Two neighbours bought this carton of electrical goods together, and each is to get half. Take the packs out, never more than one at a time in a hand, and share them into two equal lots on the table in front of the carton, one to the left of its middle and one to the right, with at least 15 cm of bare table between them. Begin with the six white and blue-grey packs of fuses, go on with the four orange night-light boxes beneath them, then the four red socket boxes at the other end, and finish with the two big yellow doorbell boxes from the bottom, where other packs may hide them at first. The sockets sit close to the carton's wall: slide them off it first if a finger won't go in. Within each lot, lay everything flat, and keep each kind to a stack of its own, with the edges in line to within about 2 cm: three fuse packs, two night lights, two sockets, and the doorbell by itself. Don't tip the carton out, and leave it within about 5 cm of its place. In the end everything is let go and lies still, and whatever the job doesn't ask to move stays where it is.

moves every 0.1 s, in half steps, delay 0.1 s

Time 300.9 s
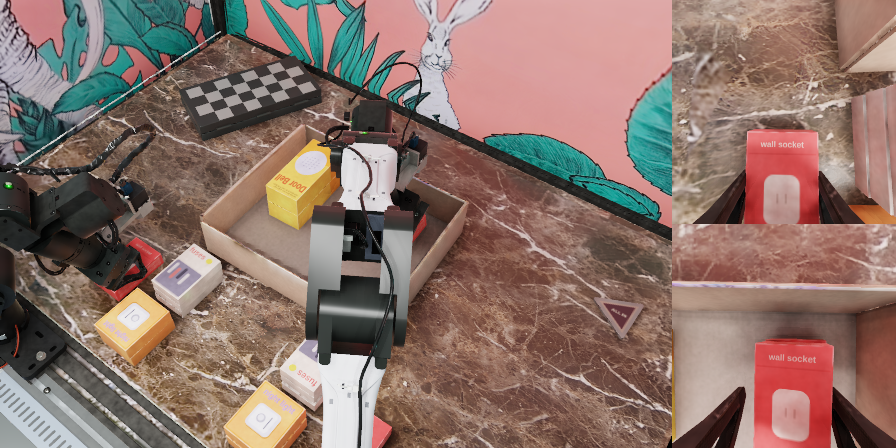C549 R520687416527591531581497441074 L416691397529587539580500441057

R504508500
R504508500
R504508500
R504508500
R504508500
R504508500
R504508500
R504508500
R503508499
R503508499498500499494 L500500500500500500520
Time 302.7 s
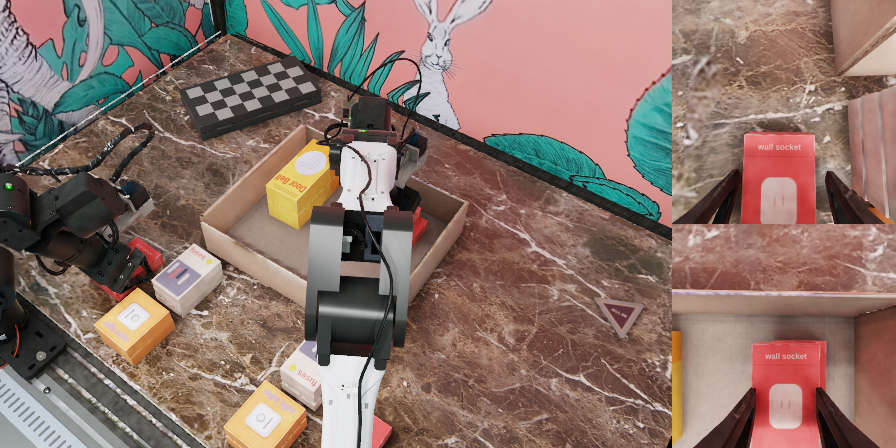C549 R520686416527591532581497441052 L417691397530587540580499441076

R499508497497500501494 L496500500
R499508497497500501494
R499508497497500501494
R499508497497500501504
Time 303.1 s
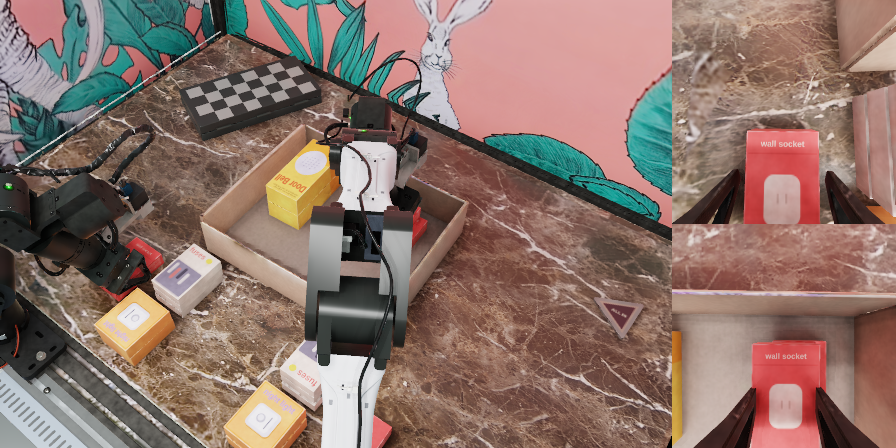C549 R520686416527591532581497441052 L416692397529587539581500441076

R496492498 L502480501
R496474500 L502464501
R492430498 L506418501
R490384497 L508378502
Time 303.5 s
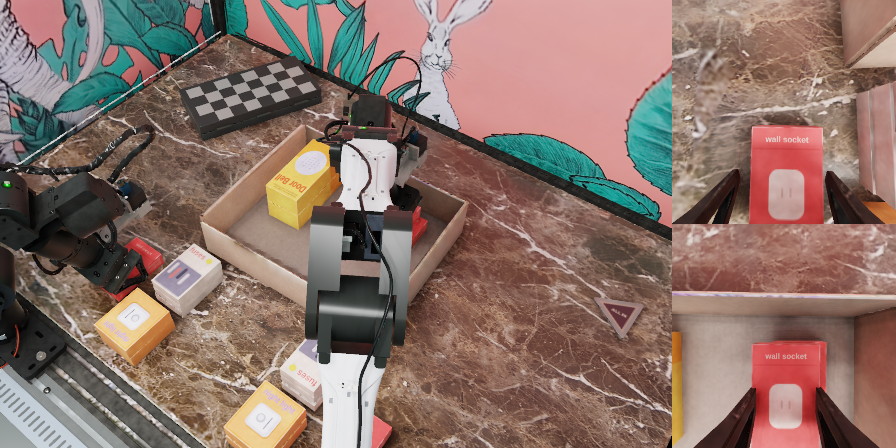C549 R520685417527591531581496441052 L415690397527588539581502441076

R480374444 L545366506
R469390388 L571380506502500501500
R459436325494500499500 L612434510503498504500
R460438316 L640474518504494500500
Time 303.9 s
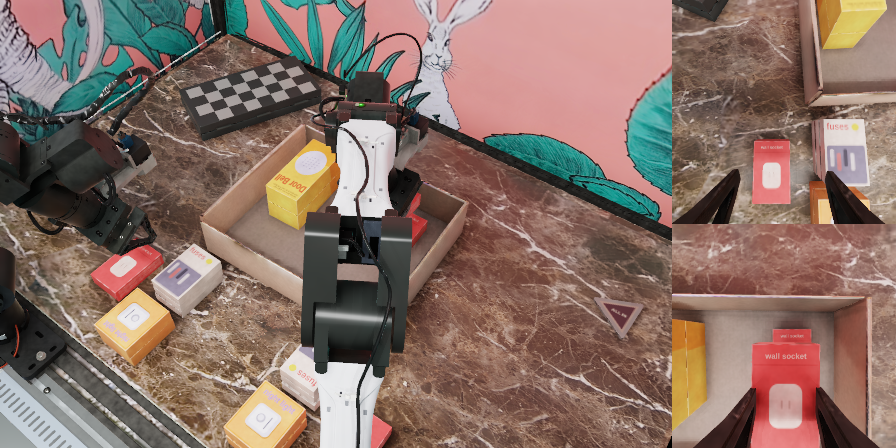C549 R518674408526592528581495441052 L425669398531586541579500439076

R467438328513504498500 L661490524508492493500
R471444345518504496500 L681482530512490481500
R475456346518506496500 L695468533514490473500
R475466342516506495500 L700466533515490472500
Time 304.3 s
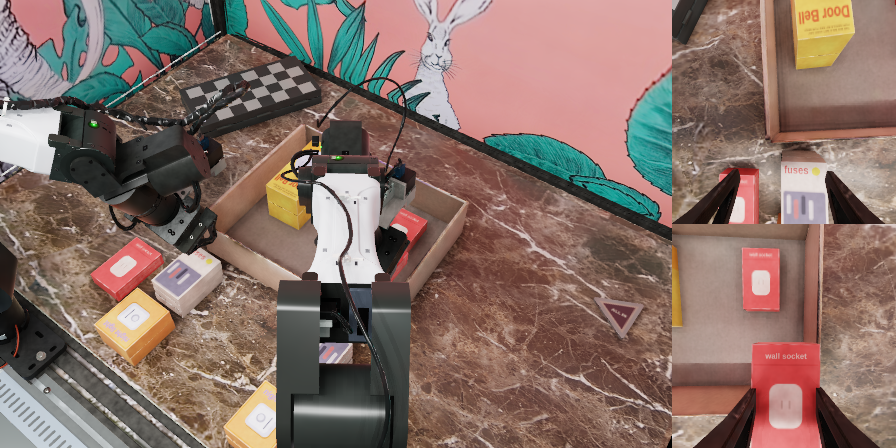C549 R511669378525593526581494442052 L448671401524587542579508440076

R477472338514506496500 L696472532513492475500
R477476334512506495500 L691478529512492477500
R481488327507508495500 L686480529513492480500
R481500318503508495500 L683480527512494481500
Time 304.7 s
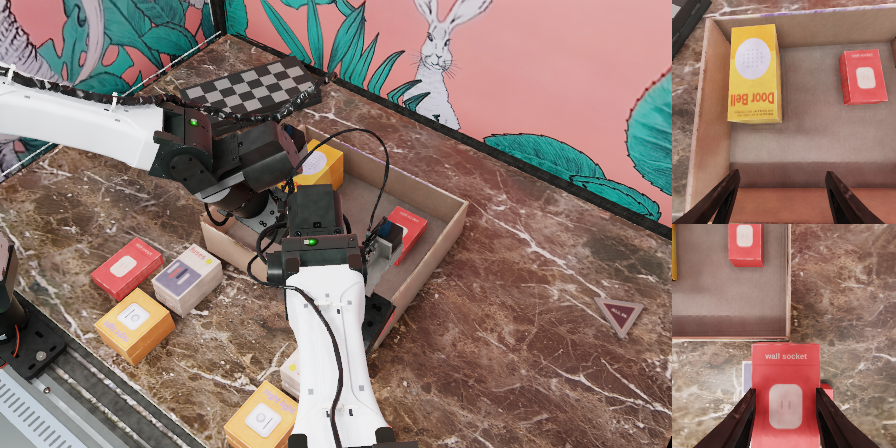C549 R505665352525591532581498442052 L478670406530583548581505442076

R490532332498510495500 L673484524513494484500
R496560349497512494500 L658490523511494488500
R510574399495514493500 L612500514508494493500
R519570442495514493500 L574506510505496498500
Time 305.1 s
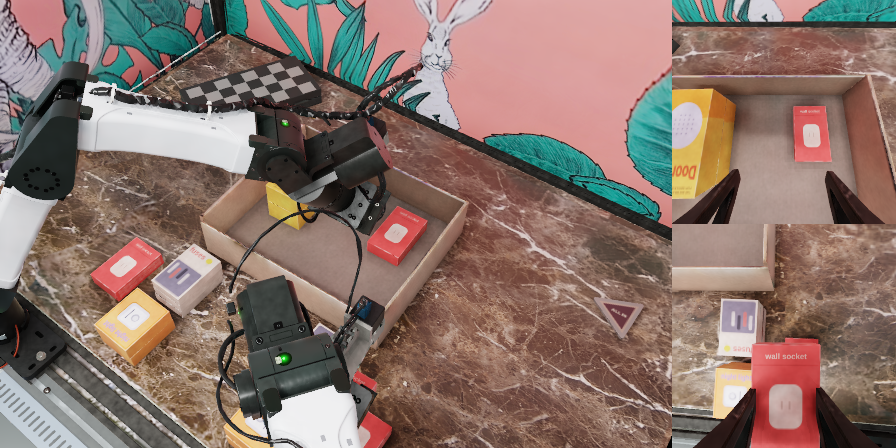C549 R499670329523591534582500443052 L508669410536576554582501443076

R523538478501514494500 L529506502
R516516495506508494500 L512500499
R513504500507506495500 L502496496
R513502500506504494500 L504494497
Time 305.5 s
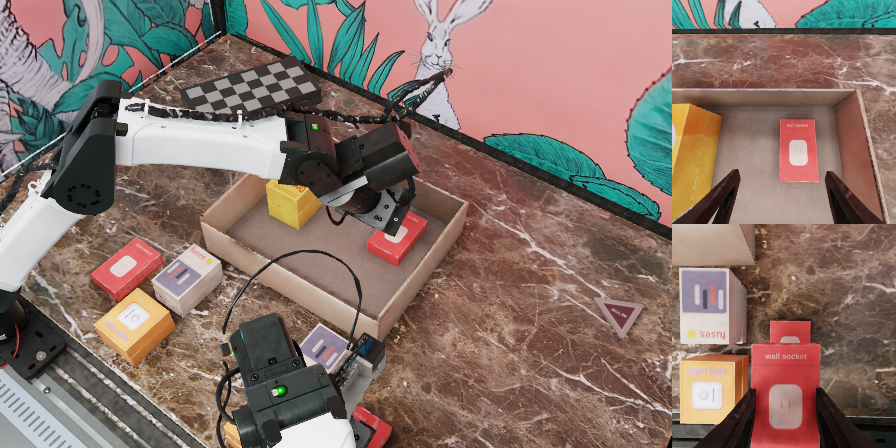C549 R500676324525592530580497440052 L514671411534576555583503444076

R515502497504504493500 L506494497
R515502497504504493500 L509492496
R514502496503502495500 L508494498
R509502496 L506496497
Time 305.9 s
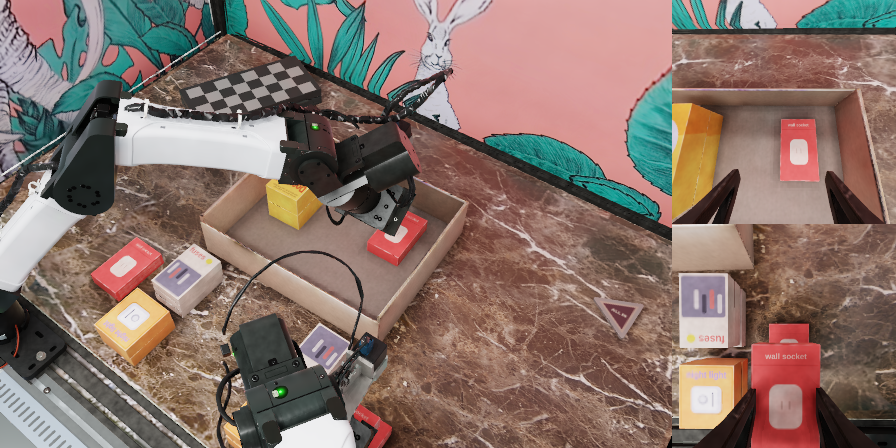C549 R500677324527591530579497439052 L514670411534576555583503444076

R505500498 L503504499
L502504501
hold
hold
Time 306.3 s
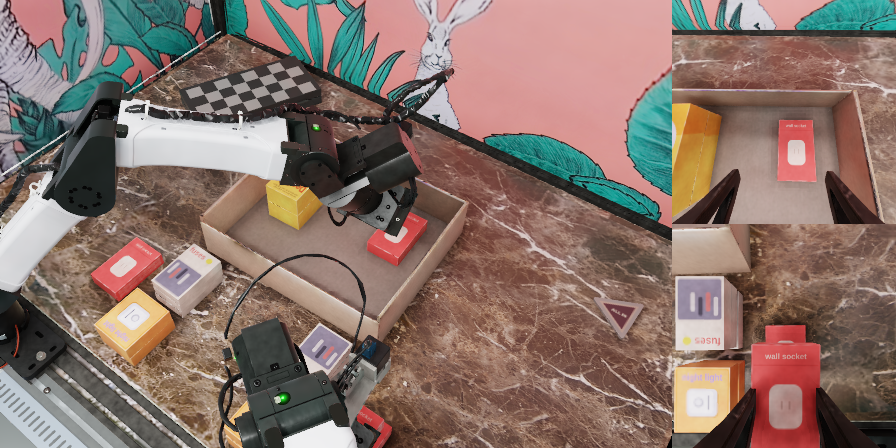C549 R501676324528591531579497439052 L514670411535576555583503445076

hold
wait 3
R510514512 L511524501
R518528525 L521548502
R518538530 L534580504
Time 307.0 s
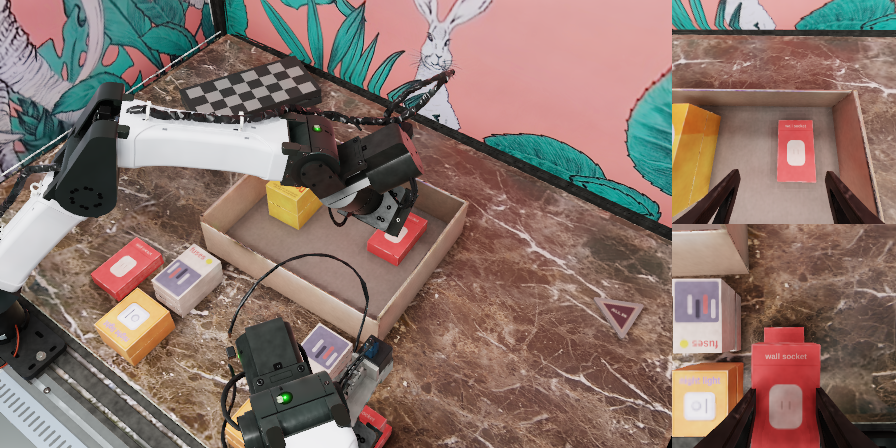C549 R503677324529590531578496437052 L515671411535576555583503445076

R507538533501494503500 L542602506
R494532528503490506500 L534584504
R488524523505492507500 L525556504499500493500
R483516518505492507500 L517526502500500491500
